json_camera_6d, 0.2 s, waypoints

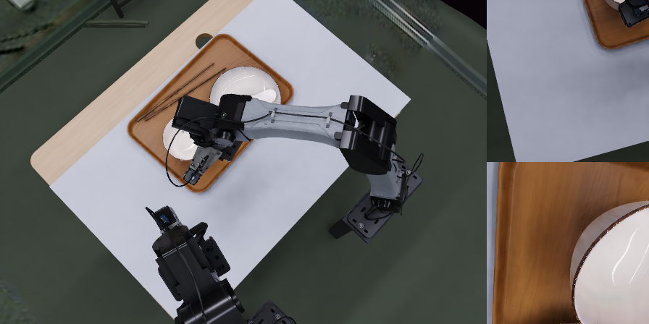R -71 -41 1120, -20 15 97, -84 -53 -9, 28. L -98 159 871, -24 -18 95, 86 -50 12, 28. Camera 1175, 0 -26 -97
{"right": {"position": [-0.071, -0.041, 1.120], "rotation": [-0.500, 0.834, -0.232, -0.843, -0.531, -0.093], "gripper": 0.028}, "left": {"position": [-0.098, 0.159, 0.871], "rotation": [-0.455, -0.848, -0.272, 0.857, -0.500, 0.125], "gripper": 0.028}}

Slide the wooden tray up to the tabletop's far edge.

{"right": {"position": [-0.080, -0.043, 1.123], "rotation": [-0.505, 0.835, -0.220, -0.837, -0.535, -0.111], "gripper": 0.028}, "left": {"position": [-0.099, 0.159, 0.872], "rotation": [-0.452, -0.849, -0.272, 0.857, -0.498, 0.130], "gripper": 0.028}}
